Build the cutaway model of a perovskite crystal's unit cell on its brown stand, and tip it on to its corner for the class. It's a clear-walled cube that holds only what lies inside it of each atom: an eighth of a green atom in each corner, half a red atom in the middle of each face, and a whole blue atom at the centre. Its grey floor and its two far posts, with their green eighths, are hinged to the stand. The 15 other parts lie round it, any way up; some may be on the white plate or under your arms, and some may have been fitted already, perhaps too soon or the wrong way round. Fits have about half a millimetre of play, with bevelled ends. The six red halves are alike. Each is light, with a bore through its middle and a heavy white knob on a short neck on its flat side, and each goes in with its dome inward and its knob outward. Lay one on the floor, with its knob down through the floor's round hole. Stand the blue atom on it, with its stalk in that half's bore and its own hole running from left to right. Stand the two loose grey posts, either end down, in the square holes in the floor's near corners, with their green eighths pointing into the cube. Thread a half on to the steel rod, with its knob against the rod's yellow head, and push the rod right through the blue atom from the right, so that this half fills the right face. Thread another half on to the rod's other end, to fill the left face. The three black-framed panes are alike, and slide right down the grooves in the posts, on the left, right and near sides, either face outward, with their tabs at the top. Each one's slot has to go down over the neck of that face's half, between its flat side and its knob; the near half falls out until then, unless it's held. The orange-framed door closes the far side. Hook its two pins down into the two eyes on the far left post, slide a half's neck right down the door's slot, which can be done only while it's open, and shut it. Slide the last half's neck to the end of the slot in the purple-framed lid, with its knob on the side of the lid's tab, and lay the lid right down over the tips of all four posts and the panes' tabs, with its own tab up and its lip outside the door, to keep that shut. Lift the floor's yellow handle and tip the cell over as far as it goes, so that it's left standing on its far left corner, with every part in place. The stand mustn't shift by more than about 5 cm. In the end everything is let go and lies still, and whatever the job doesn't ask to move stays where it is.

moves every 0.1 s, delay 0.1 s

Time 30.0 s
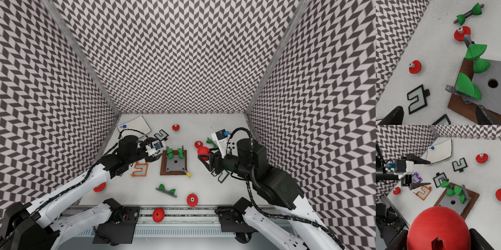C551 R515619307429546554571540558062 L461654334560556557534547418074

R493501518504519502490 L486535466478525500500
R491502523504521502490 L487530464478524495500
R485509530504523501490 L489525465479522490500
R480514536503525499490 L490520466480520485500
R485509532503521500490 L497512470484516486500
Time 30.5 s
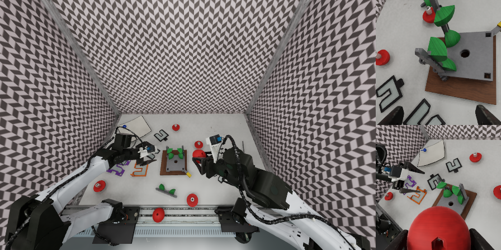C551 R509625309439548563579536549062 L452665329570564532518528406074

R485509531504520500490 L500507473487512486500
R484511529504519500490 L501504476489510485500
R478514528504518499490 L498506479488508484500
R483510523503515500490 L498507481488506486500
R485514523503514499490 L501506479489505486500
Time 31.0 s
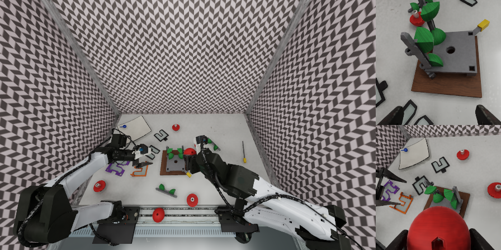C551 R500636316453554570588529537062 L448668327579558522514518403074

R485515522504515498490 L502504479490505486500
R479522524504515496490 L500506479489504485500
R483518520503513497490 L501508479488503487500
R486516520504512498490 L502508478488503487500
R485515520505513498490 L503507477488502486500
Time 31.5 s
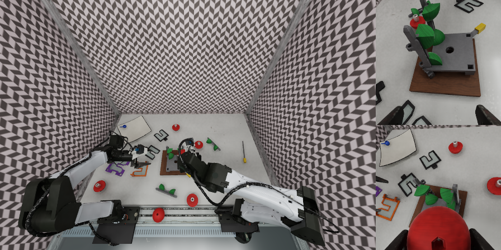C551 R493647320464558573593522529062 L446669327583551520513517402074

R480523520505513496490 L501508478487502485500
R484518517504511497490 L503507478488502487500
R485514517505510497490 L503506480489501487500
R485511518506511498490 L503505479489501487500
R483515518506510497490 L502506480488500486500
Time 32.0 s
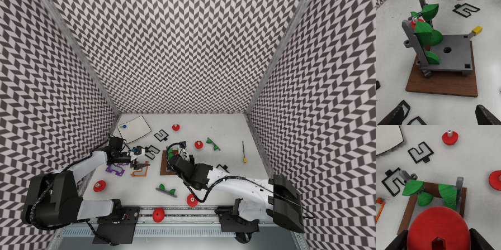C551 R488659324475562574597513522062 L444671325586546519515513402074

R483525516505510495490 L502506482489500486500
R486525516505510495490 L503505481489500486500
R488514515506509497490 L504503482490501487500
R490511514506509498490 L505502483490501488500
R492508512507508499490 L505502483490500488500
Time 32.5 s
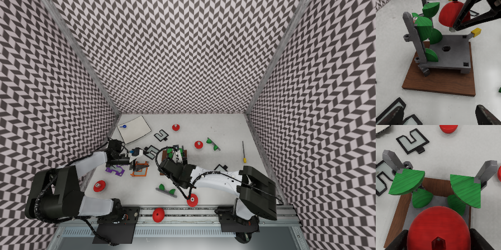C551 R483672326484565574598504518062 L443673325589542519516510402074

R492509512506508498490 L505501483490500489500
R495508511506507498490 L505501483490500489500
R497506510506506499490 L505500483490500490500
R498504509506506500490 L506500483491500490500
R499504509506506500490 L506500483491500490500
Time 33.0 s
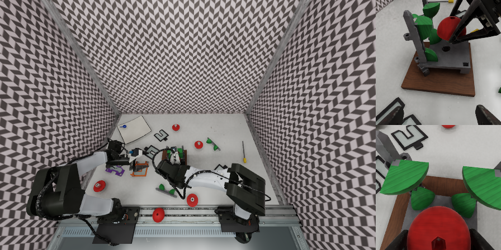C551 R480677327486565575599502516062 L442674325589540519517509402074

R501505508505505499490 L506499483491501491500
R503507507505505498490 L505498487492500492500
R504508507505505498490 L504497491494500494500
R505510506505505497490 L503498493495500496500
R506511506504505497490 L501499496497500498500
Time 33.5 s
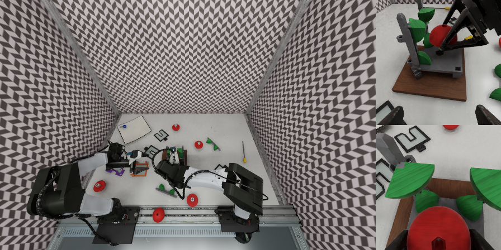C551 R479678327485563576599504516062 L444674321592535517517503402074

R506510506504505497490
R506507506505505497490
R506506506504505497490
R507506505504505496490
R507505505504505496490
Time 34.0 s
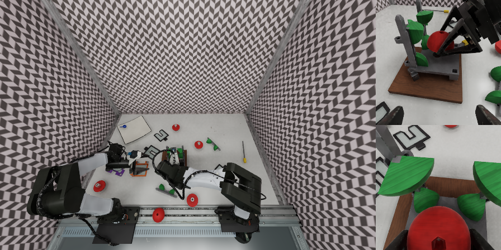C551 R479679327485563576599504516062 L444673321593534516517500402074

R507505505504505496490
R507505505504505496490
R506504505504504497490
R504500504503503499490
R502497503502502500490
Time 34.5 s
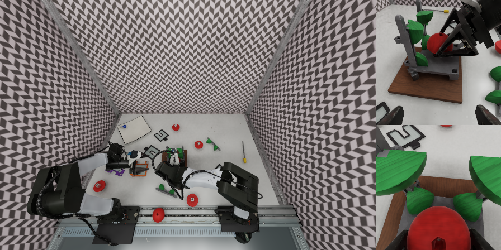C551 R480681328490562578599501513062 L444673321593534516517500402074

R501498502
hold
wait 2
R499501501501499499490
R498503502
R499504502
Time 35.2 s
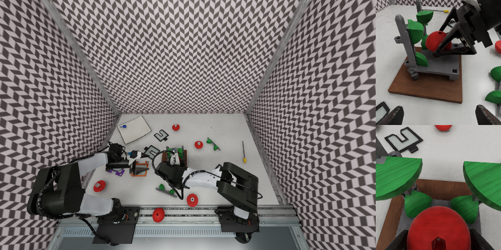C551 R480681329490561579599501511062 L444673321593534516517500402074

R499504501
R500504500
R501505500
R501506500
R502507499
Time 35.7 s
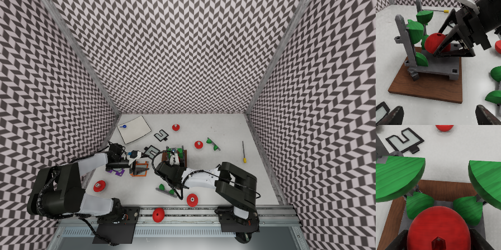C551 R480682329490560579599502511062 L444673321593534516517500402074

R502507499
R502506498
R502506498
R502505498
R501506497
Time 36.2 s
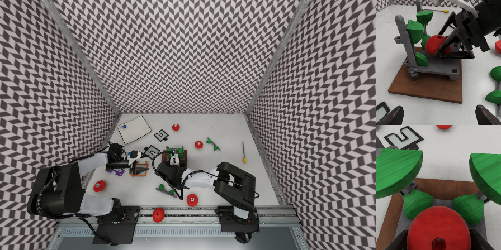C551 R480683329490560580599501511062 L444673321593534516517500402074

R501506497
R501505497
R501505497
R501505497
R501505497
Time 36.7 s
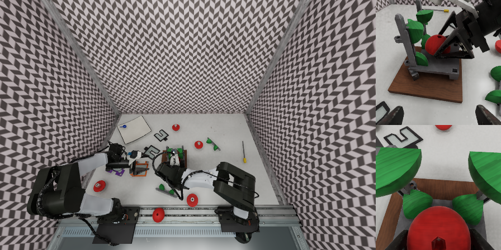C551 R480683329491559580599501511062 L444674321593534516517500402074

R501505497
R501505497
R500504497
R500503498
R500503498
R500503498
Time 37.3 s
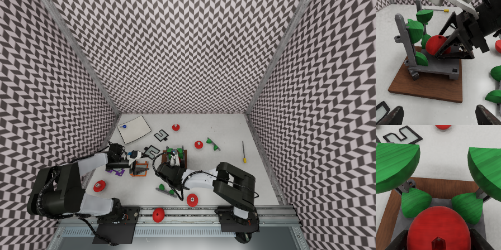C551 R480684329491559580599501511062 L444674321593534516517500402074

R500503498
R500503498
R500502498
R500503498
R500502498
R500502498
R500502498
R500503499497499498490
R501504501494498498490
R501504501492498497490
R501505501490499497490
R501504502490499497490
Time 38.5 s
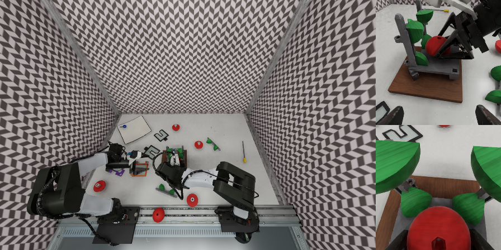C551 R480684329490562578599500512062 L444674321593534516517500402074

R501505502490499498490
R501505502492500499490
R501504502493500499490
R501504502495500499490
R501504502496500499490
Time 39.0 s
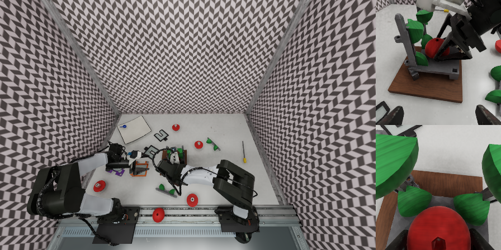C551 R480686330491568572599499513062 L444674321593534516517500402074

R501502502497501500490
R501501502
hold
hold
hold
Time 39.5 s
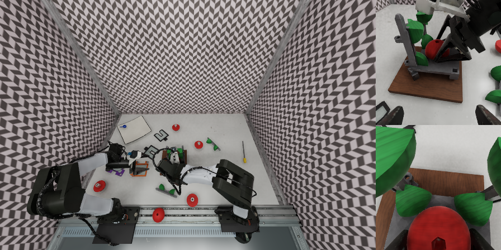C551 R480687330491569571599499514062 L444674321593534516517500402074

hold
hold
hold
hold
hold
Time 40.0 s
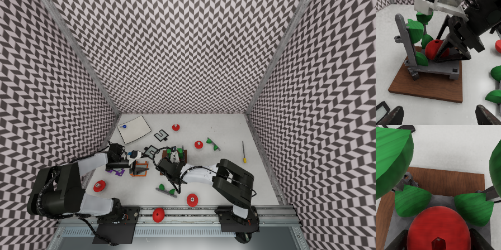C551 R480687330491571570599499513062 L444674321593534516517500402074

hold
R501499501501500499514
R501499501501500499513
R500499501501500500510
R498498501
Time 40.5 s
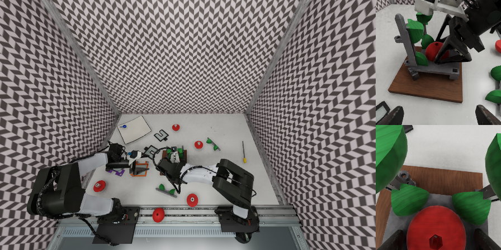C551 R481687330492571570599498513073 L444674321593534516517500402074

R498498501
R498498501
R498494496
R498490491
R500479480
R502467470
R503468476
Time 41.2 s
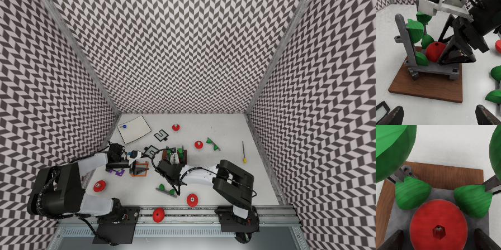C551 R481687326492572569599497514073 L444674321593534516517500402074

R503471490503502503500
R503478502504503503500
R502482505504504503500
R501482506504503504500
R500481506505503505500
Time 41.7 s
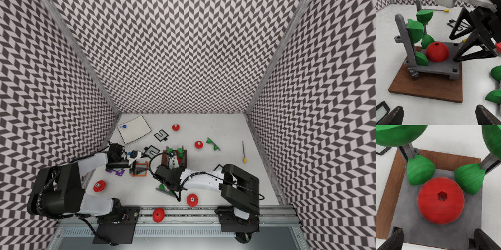C551 R481683320492574567599495516073 L444674321592534516517500402074

R499482506504503504500
R499486505504502504500
R499493504502501502500
R501499502
hold
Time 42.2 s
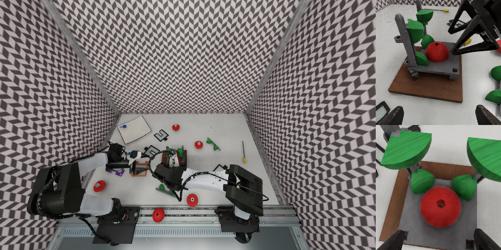C551 R481678321491571570599498514073 L444674321592534516517500402074

hold
hold
hold
hold
R500502499
R500502499
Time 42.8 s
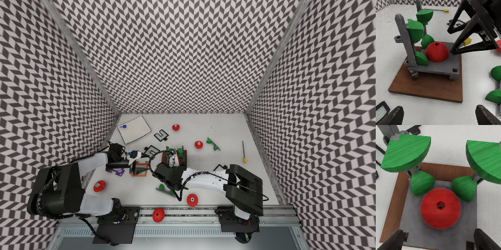C551 R481678322491570570599499514073 L444674321592534516517500402074

R501502499
R501502499
R501502499 L494501512501499504460
R501502499 L488503523503499508460
R501502499 L481505534504498512471
R500502499 L477507535504497514491
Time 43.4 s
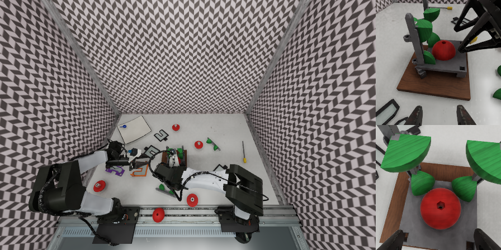C551 R481678322491570570599499514073 L441673328590538519519505402031

L475509534503497515495
L482508522501498512500
L481508522501498512500
L478508523501498513500
L472508531502497514500
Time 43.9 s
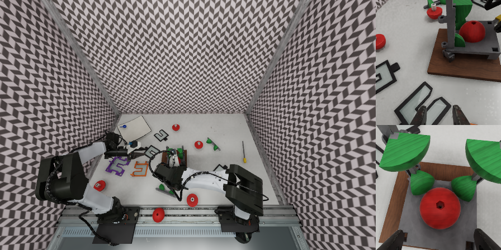C551 R481678322491570570599499514073 L433675340583551524521512403027

L478507523501497511500
L478507521501497511500
L476506522501497512500
L470505530502497514500
L476504523502497511500
